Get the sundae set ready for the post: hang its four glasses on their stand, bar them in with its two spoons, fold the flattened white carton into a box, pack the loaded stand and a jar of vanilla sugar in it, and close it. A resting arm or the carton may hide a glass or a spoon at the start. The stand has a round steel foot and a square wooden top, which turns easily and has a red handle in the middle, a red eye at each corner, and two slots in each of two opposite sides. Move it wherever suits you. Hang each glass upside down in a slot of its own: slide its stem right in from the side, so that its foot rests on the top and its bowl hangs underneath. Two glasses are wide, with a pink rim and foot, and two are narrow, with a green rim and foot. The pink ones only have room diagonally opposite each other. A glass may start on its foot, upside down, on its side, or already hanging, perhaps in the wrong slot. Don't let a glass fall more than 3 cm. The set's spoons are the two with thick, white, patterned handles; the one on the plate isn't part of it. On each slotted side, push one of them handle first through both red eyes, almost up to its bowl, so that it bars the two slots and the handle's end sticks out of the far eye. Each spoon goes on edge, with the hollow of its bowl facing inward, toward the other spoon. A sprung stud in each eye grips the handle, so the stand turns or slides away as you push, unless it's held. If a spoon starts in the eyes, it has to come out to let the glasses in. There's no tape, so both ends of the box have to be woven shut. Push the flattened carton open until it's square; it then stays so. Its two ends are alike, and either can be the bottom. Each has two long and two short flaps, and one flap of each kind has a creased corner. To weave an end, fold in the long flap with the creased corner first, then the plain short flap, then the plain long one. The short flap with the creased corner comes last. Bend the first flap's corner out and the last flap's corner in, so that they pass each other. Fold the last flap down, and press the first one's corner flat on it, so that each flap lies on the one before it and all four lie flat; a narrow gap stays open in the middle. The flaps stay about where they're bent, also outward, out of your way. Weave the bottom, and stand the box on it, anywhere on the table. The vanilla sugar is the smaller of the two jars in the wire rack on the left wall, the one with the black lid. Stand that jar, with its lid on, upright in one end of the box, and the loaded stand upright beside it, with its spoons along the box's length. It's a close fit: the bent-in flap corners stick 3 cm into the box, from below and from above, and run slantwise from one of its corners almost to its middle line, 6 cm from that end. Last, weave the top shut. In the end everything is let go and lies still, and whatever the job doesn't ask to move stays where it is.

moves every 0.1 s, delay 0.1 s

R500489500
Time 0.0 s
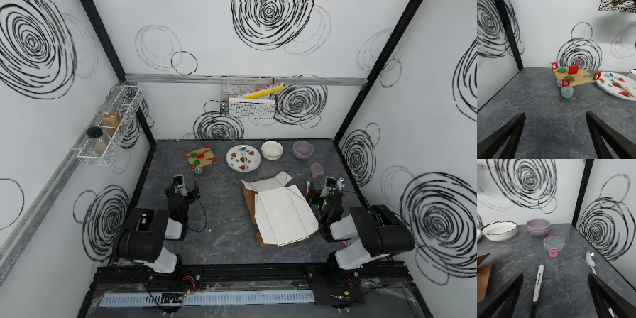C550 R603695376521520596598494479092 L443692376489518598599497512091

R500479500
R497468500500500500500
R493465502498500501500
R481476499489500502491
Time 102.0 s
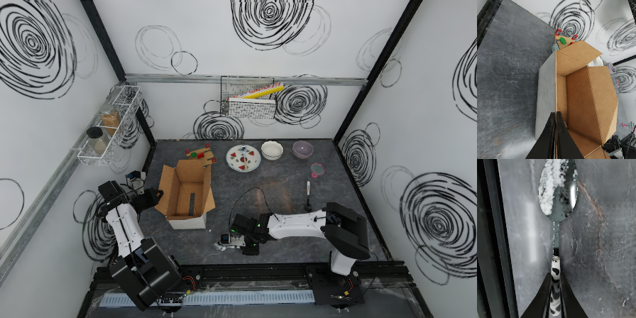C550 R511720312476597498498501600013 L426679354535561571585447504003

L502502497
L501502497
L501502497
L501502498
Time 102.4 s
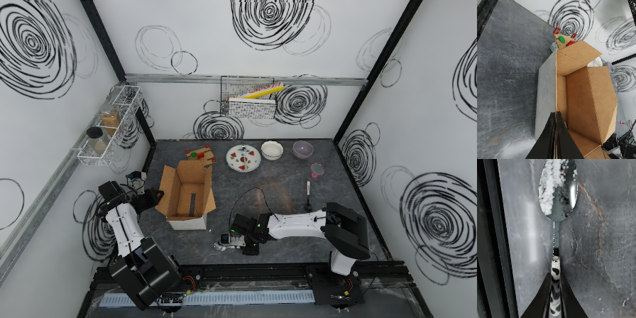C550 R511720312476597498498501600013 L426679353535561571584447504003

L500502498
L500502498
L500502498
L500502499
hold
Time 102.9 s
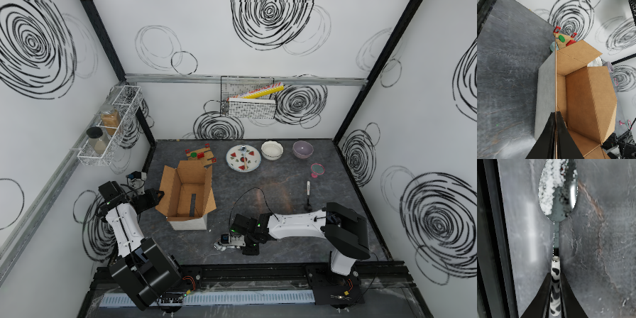C550 R511720312476597498498501600013 L427679353536561570584446505003

hold
hold
R500500500500500500523 L500501500500500500540
R500500500500500500523 L500501500500500500540
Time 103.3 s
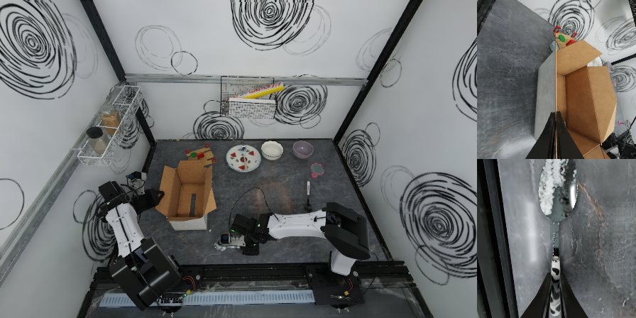C550 R511720312476597498498501600020 L427681352536564568583445508018

R500500500500500500515 L499497503502501501537
L496492508506501503514
L495490509507502503508
L495490509507501503500
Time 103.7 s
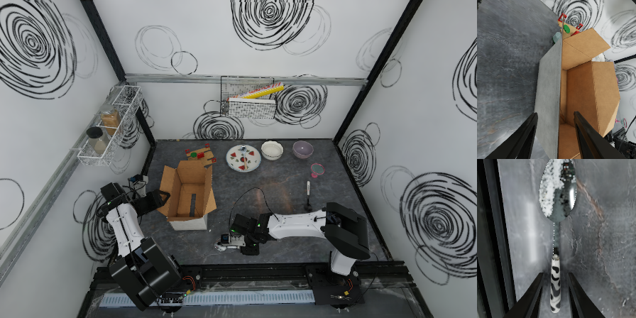C550 R511720312476597498498501600035 L428682350536566566582444510055

L496491508506501502500
L498491506506501502500
R503490500 L498485497504501501500
R505479500 L499479488503501501500
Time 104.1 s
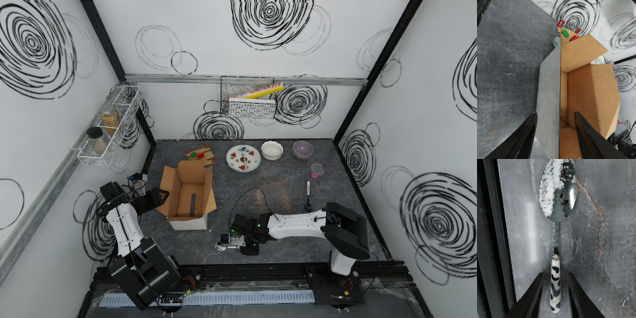C550 R511720312476597498498501600035 L427681352536564568584446507055

R509471502500501500500 L499471480
R511468506500503501500 L500468474501500502500
R519475516501508502507 L500465476500499509500
R527484526502514502507 L499464480499497516500
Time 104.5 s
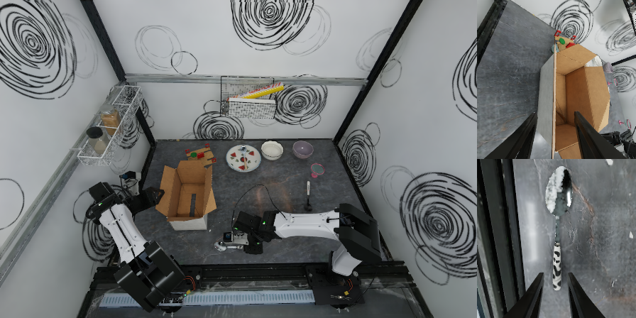C550 R514711313474597500500501600038 L424671348531562572586450506055

R541492538503522503512 L494456483498494526500
R551497544504527504509 L486451483497490533500
R555497550505531505513 L481446486497487534500
R552493554507533508509 L476445487497484532500
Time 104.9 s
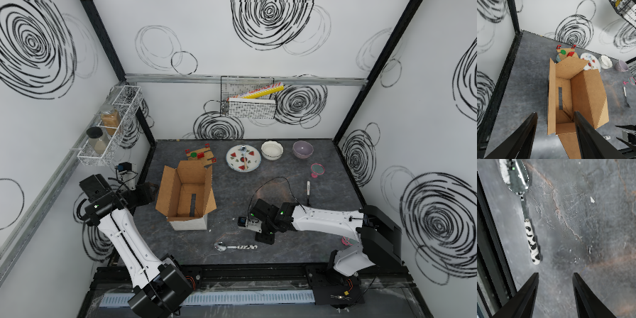C550 R530709325472596509526498597053 L423651345508564576598479507055

R550491557508533509512 L475453490497484523500
R550492557508533509508 L475460492497484516500
R551492557509533508512 L478467495497486509505
R551492557509533508508 L480471499498487505505
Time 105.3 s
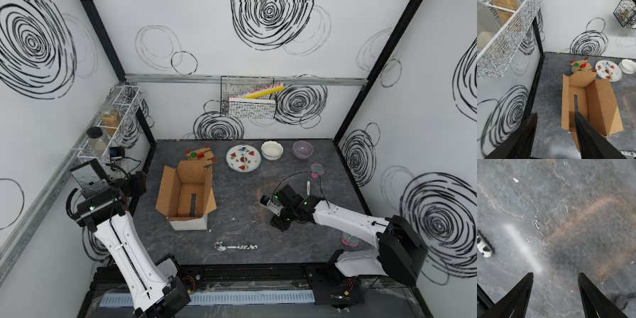C550 R549706343472592527560495580068 L418632344485560579599502517057

R552492557510532508511 L477466505501486504506
R552491559511532508507 L474458507505484505500
R553490559512532508509 L467449513510480508505
R553490560512532507506 L460446517513477510500
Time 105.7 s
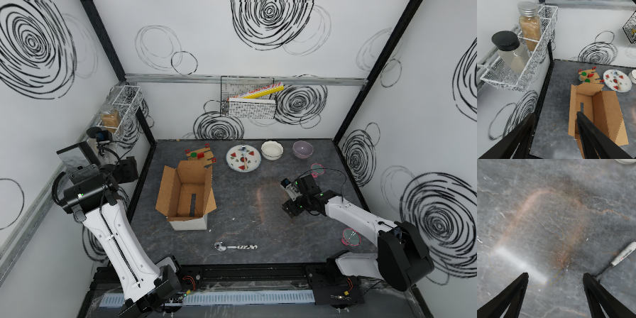C550 R565704358478588541582494557080 L412622347476557579597505526063

R554491561512533507506 L457450518515476511500
R555489564513533506500 L454454519517475512500
R555483568516533506500 L457473516515477510500
R557480571518534506500 L462484514514480509500
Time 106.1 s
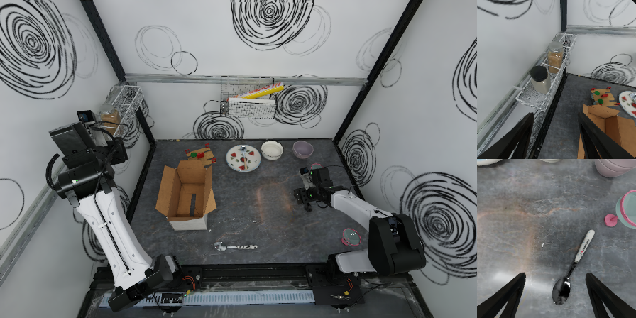C550 R583705373491585552597495525086 L402609354458544579590510542066

R554480566517532505500 L468498510512483507500
R552482562516531504500 L473504507510486506500
R543483552515526503505 L482497502509490505500
R537485544513522503505 L488488498509492505500
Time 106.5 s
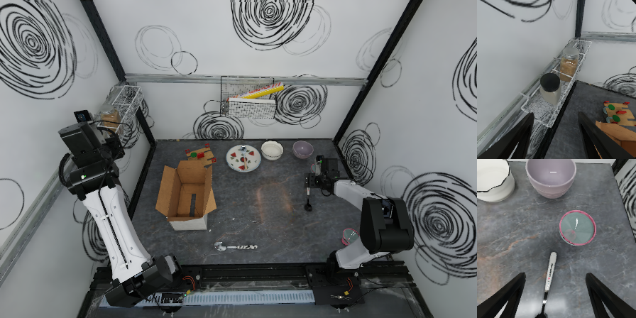C550 R601702391508577563599497490088 L393613360447537576584511553066

R524488530510515502500 L492484495508494504500
R515490521508510501500 L494488494506494503500
R508492515506506501500 L495492494504495502500
R506493513505504500500 L495496495503495501500
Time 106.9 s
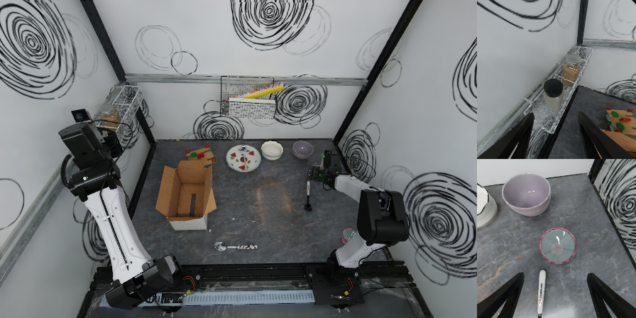C550 R606700396514575565598499480090 L392610359444531577582511555066

R505494513505503500500 L496497496502496501500
R505494513505503500500 L497498497
R504494511504502500500 L498499498
R503496507503502500500
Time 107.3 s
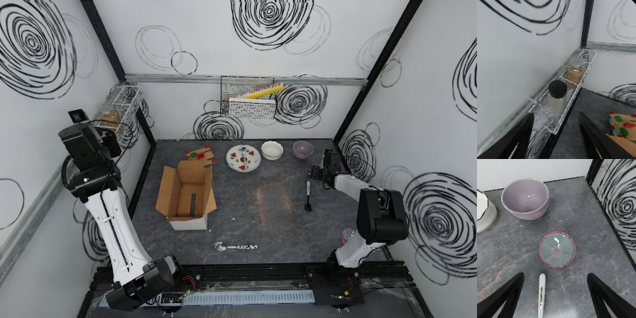C550 R606700398515573567598500478090 L391609358441529575580511559066

R502497504
hold
hold
hold
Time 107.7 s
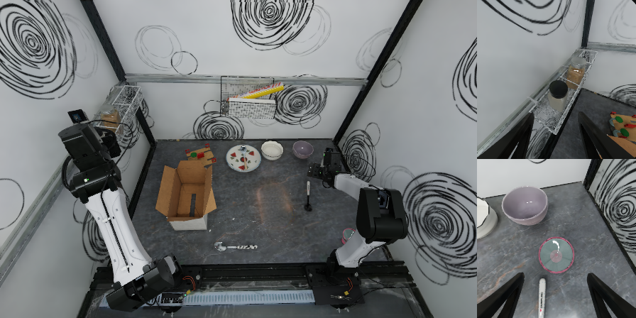C550 R607699399516572568597501477090 L391609358441529575580511559066

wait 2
L497503508
L494505515
L488508524
L484512531
L481513533
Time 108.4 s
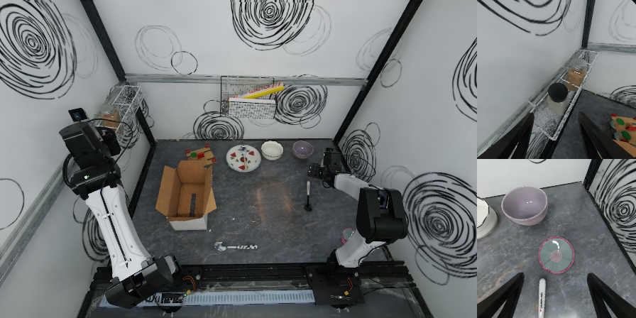C550 R607699399516572568597501477090 L389611363441530575580511559066

L480510532
L483505526
L486500521
L490496515
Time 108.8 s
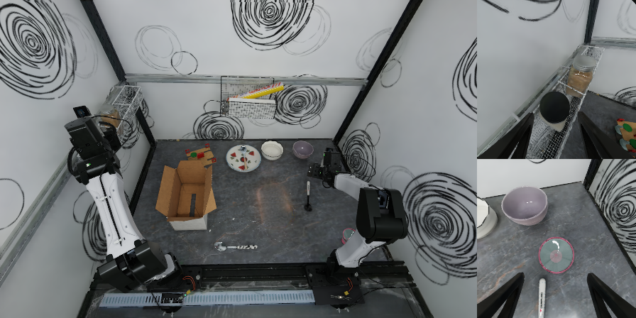C550 R607699399516572568597501477090 L383616371442532574580511558066

L491493512
L493491508
L495491506
L496491504
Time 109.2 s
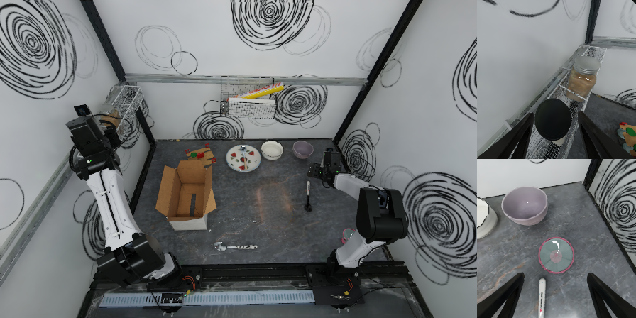C550 R607699399516572568597501477090 L382617374441532575580511558066

L497492503
L497492503501500501495
L497493503501500501495
L497495502501500500492
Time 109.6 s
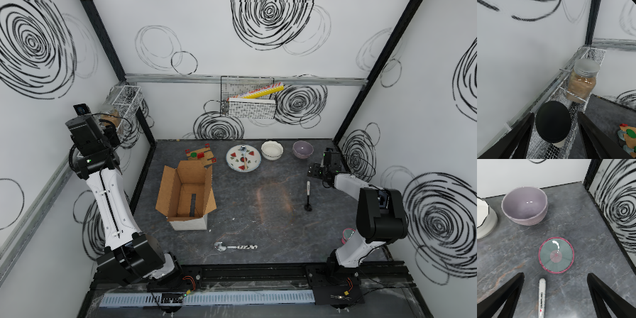C550 R607699399516572568597501477090 L382615374441530575580511559063

L498499501500500500492
L499500501500500500492
L500500501500500500492
L500500500500500500492
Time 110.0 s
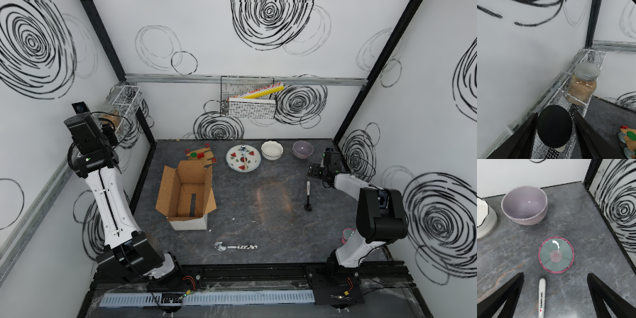C550 R607699399516572568597501477090 L381615375441530575580511559050

L500500500500500500492
L500500500500501500492
L500500500500500500492
L500500500500500500495
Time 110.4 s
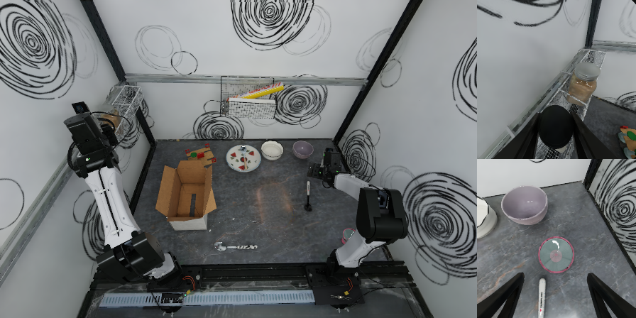C550 R607699399516572568597501477090 L381615375441530575580511559044

L500500500500500500495
L500500500500500500506
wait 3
L501491500
L503482500
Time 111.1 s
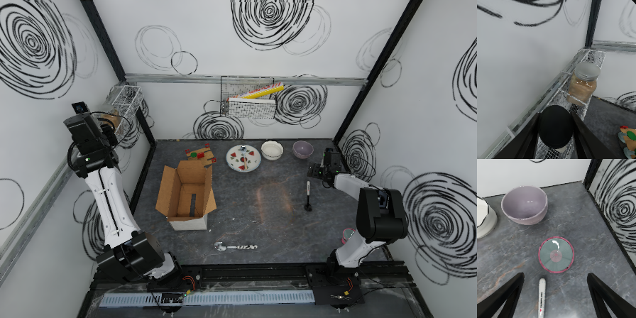C550 R607699399516572568597501477090 L381614375441530575580511559044

L504474499
L506472497
L507475496
L508479497497500498500
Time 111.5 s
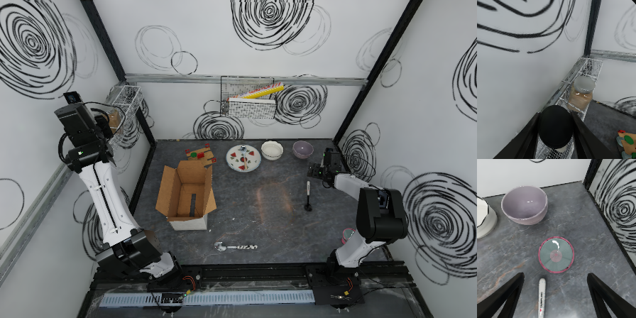C550 R607699399516572568597501477090 L381603374441526576580511559044

L519490494496500498500
L529500488496500497500
L541508481496499497500
L547506473497498498500
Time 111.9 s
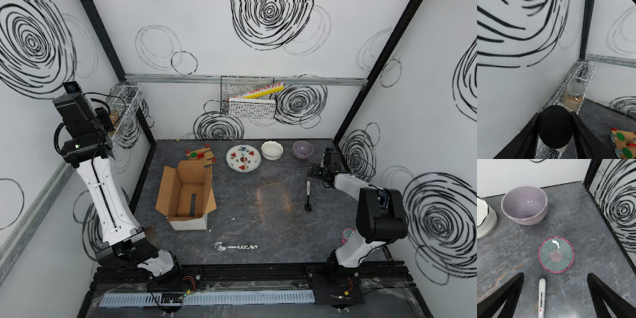C550 R607699399516572568597501477090 L387599375443528577581511557044

L547500469499497499500
L542497469501496499500
L530490475502498500500
L521485481503500500500
